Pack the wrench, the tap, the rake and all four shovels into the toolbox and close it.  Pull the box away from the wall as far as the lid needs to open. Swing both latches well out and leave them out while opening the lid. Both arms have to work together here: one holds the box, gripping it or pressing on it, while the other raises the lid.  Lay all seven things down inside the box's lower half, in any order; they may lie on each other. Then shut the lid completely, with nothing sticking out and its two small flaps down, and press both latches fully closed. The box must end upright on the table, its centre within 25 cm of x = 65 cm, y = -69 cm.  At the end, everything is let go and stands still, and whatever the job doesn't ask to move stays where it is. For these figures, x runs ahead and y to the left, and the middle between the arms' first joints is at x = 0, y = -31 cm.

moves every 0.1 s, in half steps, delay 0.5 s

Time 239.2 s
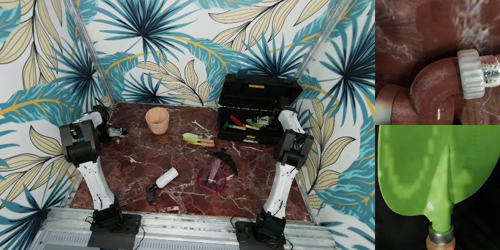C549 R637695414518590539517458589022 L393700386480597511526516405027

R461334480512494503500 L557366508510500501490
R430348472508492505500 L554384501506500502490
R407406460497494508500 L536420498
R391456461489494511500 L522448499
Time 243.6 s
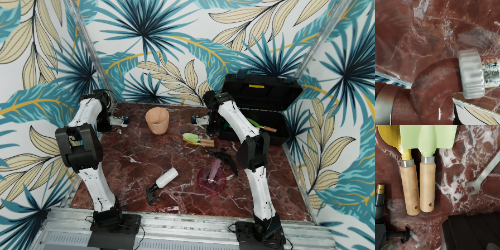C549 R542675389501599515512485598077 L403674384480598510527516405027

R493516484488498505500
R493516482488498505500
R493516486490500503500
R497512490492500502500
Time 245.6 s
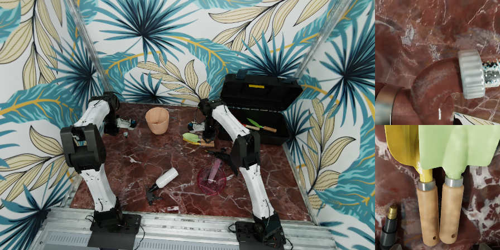C549 R539690385503600500513500599064 L415676383481598510516513402027

R495526514506500502500 L577484485506516500490
R495512514506500502500 L575486483506516500490
R495510512 L575486481504516500490
R495512512 L575486481504516500490
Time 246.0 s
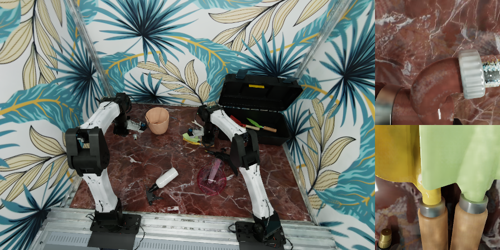C549 R539700384504600497514503599064 L429675381483598512503513401027

R495510512504498502460 L573484481504516500490
R495510512504498502460 L573484479504516500490
R486484497502498500460 L545484483504508500490
R475458488502500500462 L521484489
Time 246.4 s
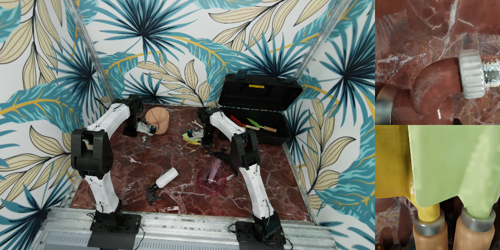C549 R539702384504600497514502599064 L442675380485598514492513401027

R473454488502500500462 L500484492
R477426489506500502461 L496484494
R487406491508500503490 L496484494
R499394490510502503490 L498484494
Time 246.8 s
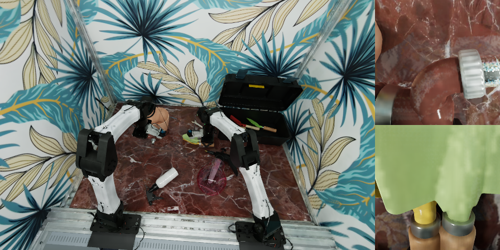C549 R539702385503600499514500599039 L455675378487598516481514403027

R502400494512502503490 L498486494
R502392496516502505490 L498490494
R502388500518500507490 L498498494
R504390500518500507490 L498506494
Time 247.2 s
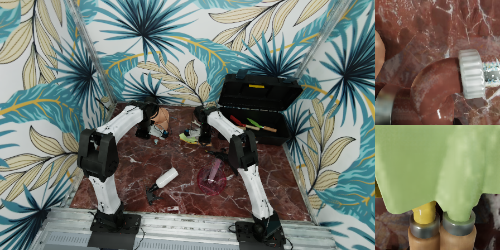C549 R534698384502600500512500599040 L455675378487598517481514403027

R506396500516500505490 L498506496
R506406500516500505490 L500504498
R506412502514500505490
R506416500514500503490
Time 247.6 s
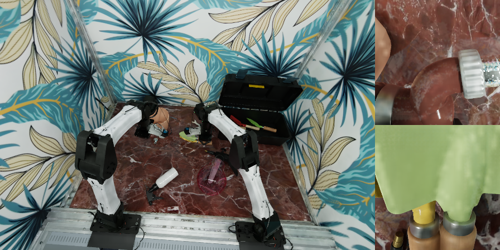C549 R534692383501600502513497599040 L455672378487597519482517403027

R508418500514500503490
R508418500514500503490
R508416501514500505490
R508418501516500505490
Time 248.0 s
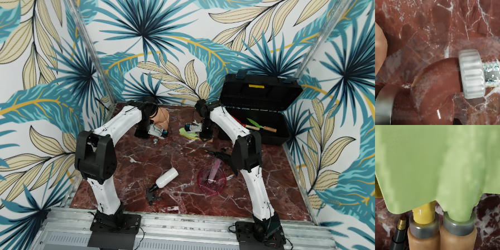C549 R534686384499600506513494599040 L455673377487597518482516403027

R508424501514500503490
R508430501514500503490
R508436500512500503490
R508440500512500503490
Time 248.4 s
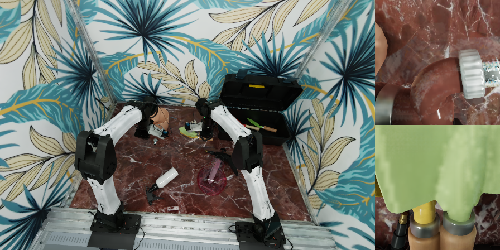C549 R534683384499600506513494599040 L455673377487597518482516403027

R508440500512500503490
R508444500510500501490
R508462500506500500490
R506486502
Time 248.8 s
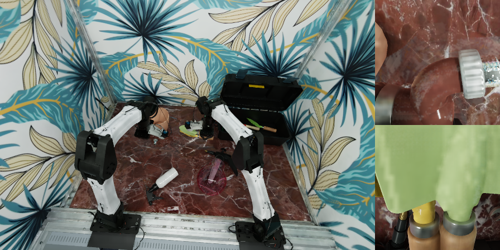C549 R534681384498600508513492599040 L455673377487597518482516403027

R504504502
R502508502
R500508504
R498508504
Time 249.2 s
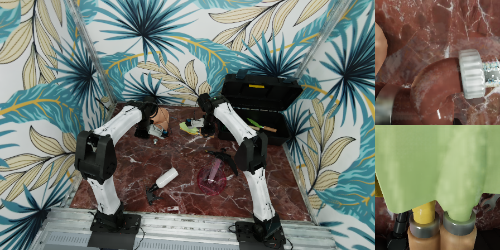C549 R535673384497599513514488598040 L455673377487597518482516403027

R498508504
R498508504
R498508504
R498510502
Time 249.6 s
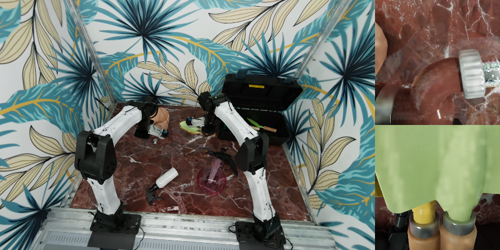C549 R535672384498599513513487598040 L455673377487597518482516403027

R500512500
R500514498
R500514498
R500510498
R500506498
R500504498
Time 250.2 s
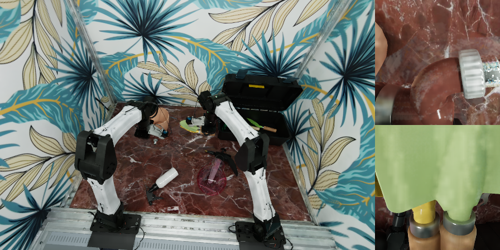C549 R535672384497599514513486598040 L455673377487597518482516403027

hold
R502504498
R500504500
hold
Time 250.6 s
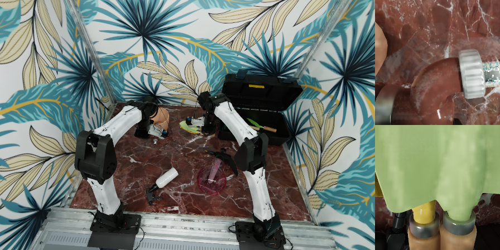C549 R535673384497599513513487598040 L455673377487597518482516403027

hold
hold
R500496502
R498496502
R527490510506500502490
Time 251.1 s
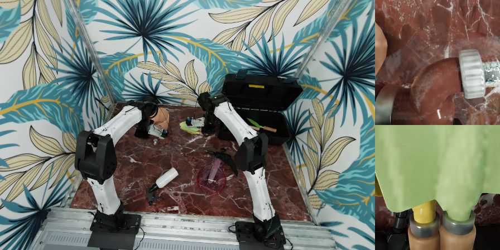C549 R535674384498599512513488598040 L455673377487597518482516403027

R555486519508500500490
R580478523510500499490
R568458526514500503490
R566446528520498503490 L524502500500508500490
R566448526520496503490 L550504501500514500490
R574458523518494499490 L568508500500518500490
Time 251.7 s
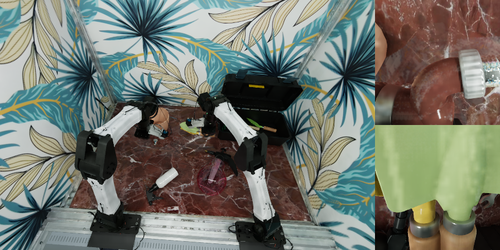C549 R537677384499599510513490599039 L455673377487597518482516403027

R562464522516494499490 L564508498500516498490
R570466526516496499490 L566508498500516498490
R572466526516496499490 L572506499502516498490
R580462527516494499490 L586508501502520498490
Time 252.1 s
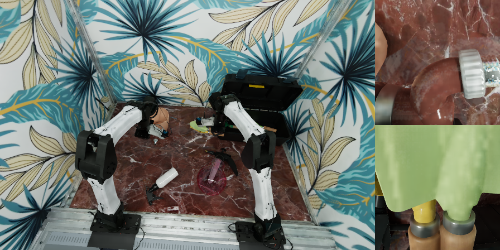C549 R550676388500599513515487598040 L456673377486597519481516403027

R564460522516494499490 L576508497500516500490
R568460524516494499490 L574508499500516500490
R567460522516494499490 L572508501500516500490
R574462525518494497490 L584510499500518498490
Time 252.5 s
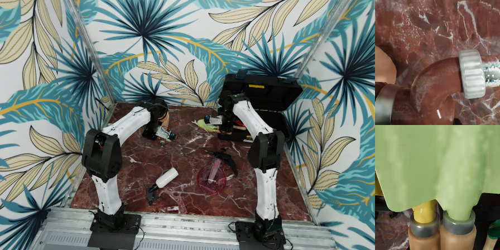C549 R562676391501599515515485598040 L467675377488597519471515406027

R559462520516494499490 L570510496500516498490
R564462522516496499490 L566516494498514500490
R568464524516494499490 L562522496498514500490
R574462529516494499490 L572528497500514500490
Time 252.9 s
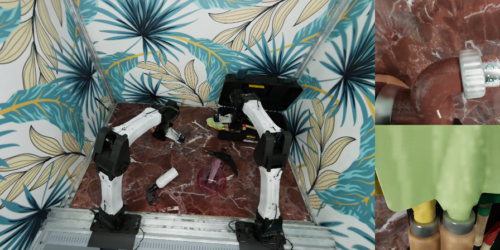C549 R574676395502598518514482597040 L480676378491597521461516409027

R560464528516494499490 L560526494500514500490
R560468532516496499490 L548536497500508500490
R562486528510494499490 L536544502
R570492532510494501490 L534556506
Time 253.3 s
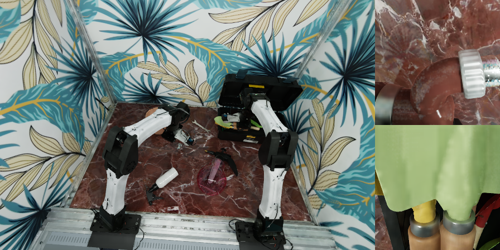C549 R586676398504598520514479597040 L491678378493597522453516413027

R556496527508494501490 L530548502502502496490
R549522519498496502490 L526548500
R537542518490494505490 L518548497
R531560518484494507490 L516552497
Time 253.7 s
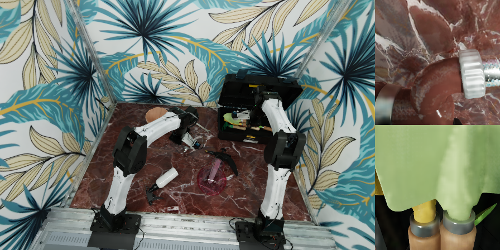C549 R598671401506596527514473595040 L499684377493598520447514416027

R514578503480494507490 L512560493
R503586490477496509490 L510564493
R495554484482496507490 L508548494
R491546491490496507490 L506530496
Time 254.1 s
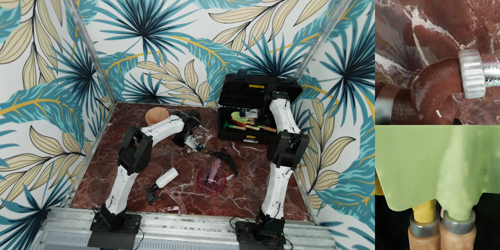C549 R610674406507596528514471595040 L503690378494597522447515417027

R492544495496498504490 L506514496
R492528497500498504523 L506510494502498500515
R494498506506498504523 L503510492500498500515
R497474512510498501521 L501510490500498500514
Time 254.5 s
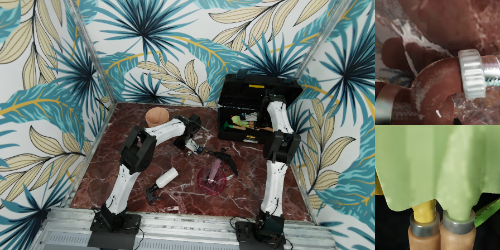C549 R612688407505598518513481597040 L503698377494598521447514417027

R497472508508498501500 L499510490
R494472504508498501500 L498506492
R494472504506498502500 L502500496
R494434500508498501500 L503460488
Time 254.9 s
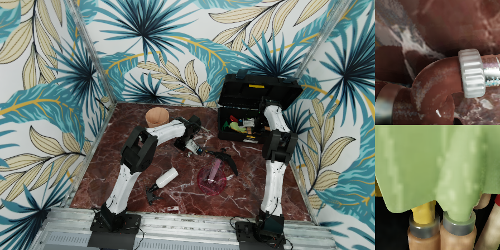C549 R612697405503599513513487598061 L504699378495597522447516417041

R496398496510500501500 L505422480
R496368494520502501500 L492400474499488490500
R493356488526506504500 L479384477503476482500
R465386486525510510470 L463398480502466476500
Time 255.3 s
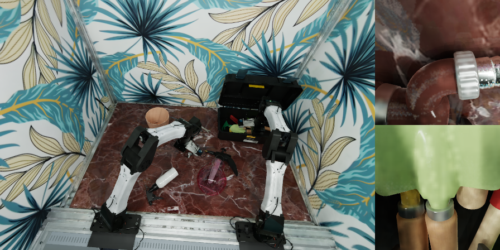C549 R612696406503599515512485598062 L504700377494597522448516416041

R442424498521514515470 L455428479499464476500
R434468506515516517484 L455460483495466480500
R419500515507516520500 L459474489495468482500
R407510516503516522500 L465472490497468480500
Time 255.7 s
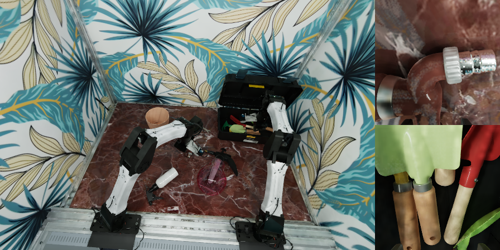C549 R611679407503597524512475596062 L504691374495597523451518415041

R403506518503518522500 L469462492499468478500
R427502513501516518500 L478460499503474480500
R427500511501516518500 L478460501503476480500
R425498511501518518500 L476464498503474480500
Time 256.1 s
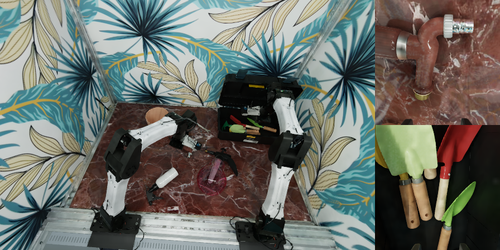C549 R604668405499594533519467593033 L498683371500598522466521408041

R411500514501518520500 L470462496501472478500
R423500513501514518500 L478464499503476482500
R421500513501516518500 L480462501503476480500
R423502515501518520500 L478466497503474480500
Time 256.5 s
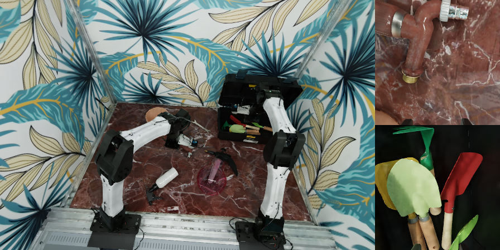C549 R590669407492594534526469591033 L494680369504598522480522405041

R413502517501520522500 L470466494503470478500
R425504517503514518500 L476468500503476480500
R421506519503514518500 L478466501505476480500
R419508521501516520500 L478468499503476478500
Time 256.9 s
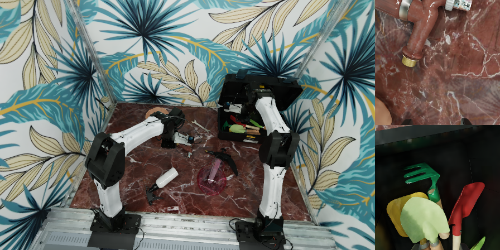C549 R578669407487593534533472590033 L490676368508597523493523403041

R409510520499518522500 L470468494503472478500
R423514519499514518500 L478470497503476482500
R419528519497514518500 L478468499505476480500
R417540521495516518500 L478472497505476480500
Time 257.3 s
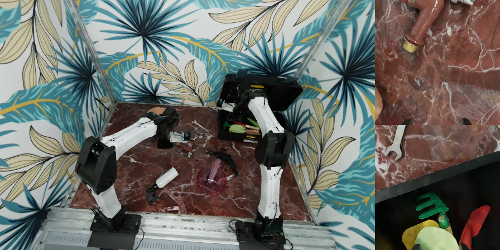C549 R567667408482592536541474587033 L486674366512596524507523403041

R407544524495518520500 L467474492503472478500
R423540523497514516500 L476472498505478482500
R433556520497512512500 L476470498505476480500
R443574522497512510500 L474474496505472478500
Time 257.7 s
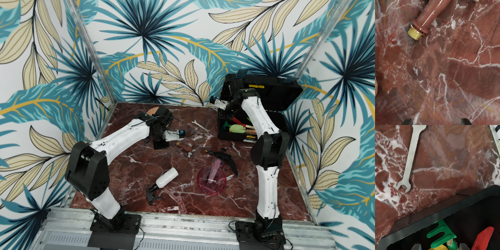C549 R555665409477589539547475585033 L482671364516595525520522405041

R447590521495510508500 L467476492504470476500
R451612517490508505500 L461472490504466474500
R453620517492506500500 L459468489506464472500
R467604514494504500500 L470474494504470476500
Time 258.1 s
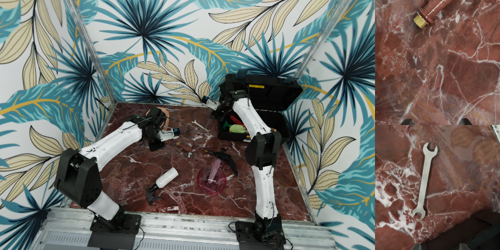C549 R543668410473588539553480582033 L477669362519594528533520408041

R479576511496504500500 L465474490504468474500
R489548515 L463474488504464472500
R493534514 L469478492505472478500
R493534510 L471474492507472478500
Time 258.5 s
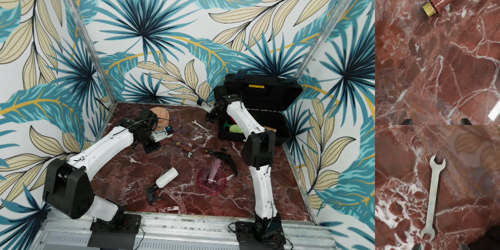C549 R537677411471588538556483581033 L470667359523592531549516415041

R495536508 L476476496507474478500
R495536508 L469482492505472478500
R494534506 L478480497505480484500
R496524502 L484480501505484484500
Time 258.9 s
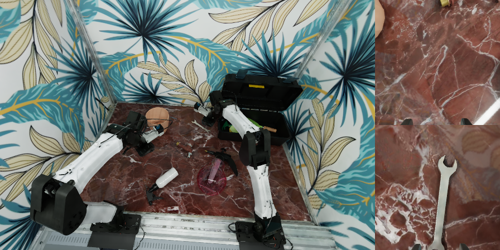C549 R535682412471588537556484581033 L463665355526590536565511425041

R498508502 L486482501505486486500
R498496502 L484484499505486488500
R500494502 L486484499505488488500
R502494500 L486484499505488488500
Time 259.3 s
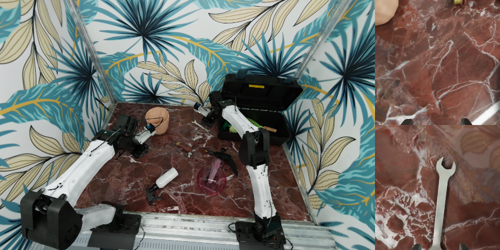C549 R535686412471588536557485581033 L459664353528587540575506434041

R502494500 L484486499505488488500
R502496498 L488486499505490490500
R500496498 L492486502505494492500
R500496498 L496486504506496494500
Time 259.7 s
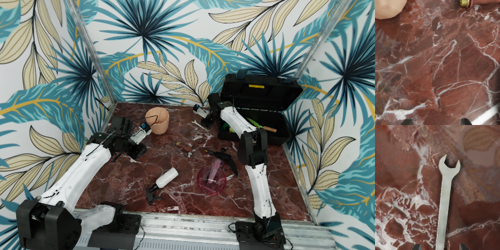C549 R534687413472589536557485581033 L457663352529586542579503439041

R500496498 L498490504504498496500
R500496498 L498490504
R500496498 L498490504
R500496498 L498490504
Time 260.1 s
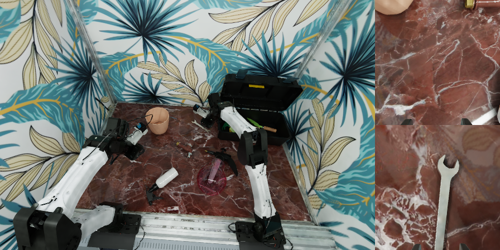C549 R534687413472589537557485581033 L455662351530585544583500444041

R500496498 L498490504
R500496498 L498492504
R500496498 L500494504
R500494500 L500496504
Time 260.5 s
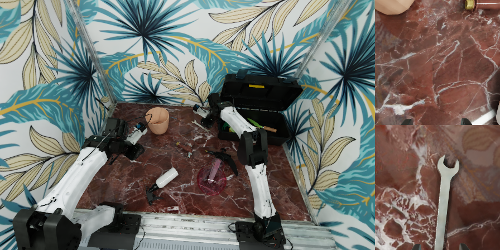C549 R534687413472589537557485581033 L455662351530584544583499444041

R500494500 L500496504
R500494500 L500496504
R500494500 L500496504
R500494500 L500498504
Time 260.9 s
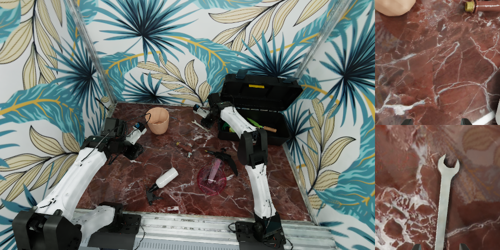C549 R534688413472589536557485581033 L455661351531584545583499445041

R500494500 L500498502
R500494500
R500494500
R500494500
R503516512496512502500
R505536524490524507500
R505536524492522506500
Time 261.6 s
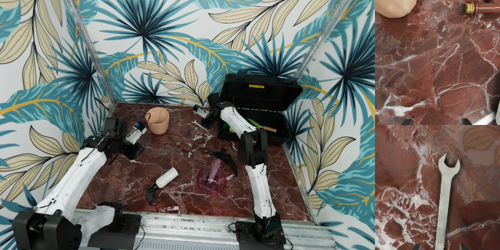C549 R534688413472589536557485581033 L455661352531583545583499445041

R505546516490516505500
R503582512488510499500
R495602520488508499500
R493604522490506499500
R493594520492504499500
R493576518494504498500
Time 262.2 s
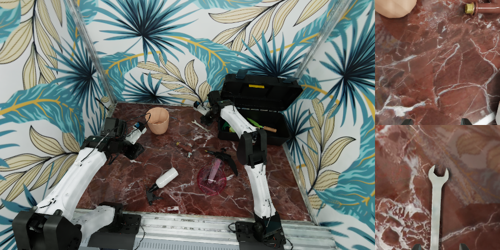C549 R534685415471587539563486576033 L455661352531583545583499445041

R491560523
R489560519
R491568513
R495566508494502498500
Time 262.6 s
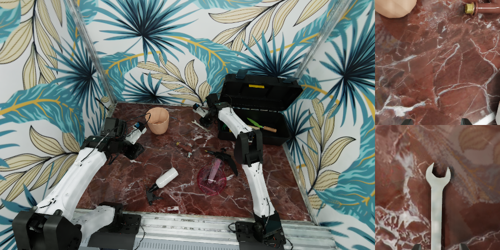C549 R533695417473589536565490576033 L455661352531583545583499445041

R498560504494502498500
R502552500494502498500
R502548500494502498500
R502548500494502498468
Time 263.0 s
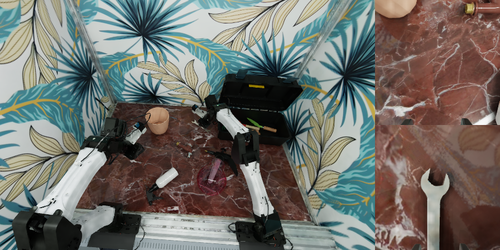C549 R531697420472588538565488575033 L455661352531583545583499445041

R502548502494502498468
R502542502496502498487
R502534500
R504534494494502498500
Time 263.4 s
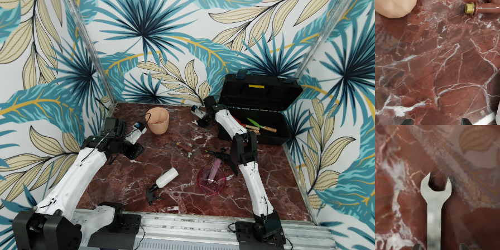C549 R531699420472588538565489575033 L455661352531583545583499445041

R505534490492502497500
R505502488494500498500
R505468488496500498500
R505424488502504500500
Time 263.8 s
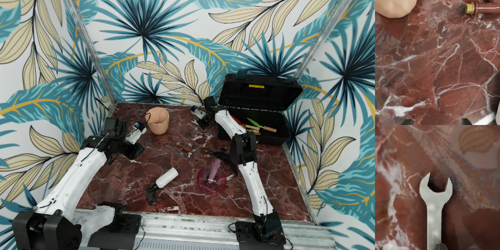C549 R530700422472588539566488575000 L455661352531583545583499445041

R505380488508510503500
R517338491517516509500
R516340493519514509500
R508348503523510509500
